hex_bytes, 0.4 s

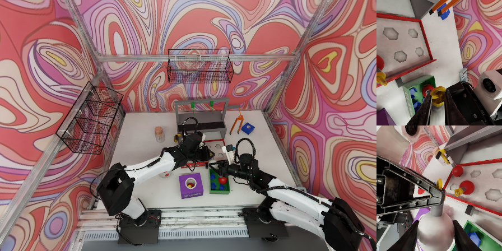R 126 734 353, -82 37 45, 57 66 50, 50. L 114 709 395, 75 59 31, 66 -72 -22, 20. Camera 891, 0 77 64, 100 1 0

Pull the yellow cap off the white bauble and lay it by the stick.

80A80B7FF7F28057F68098148038027E07D8809D03
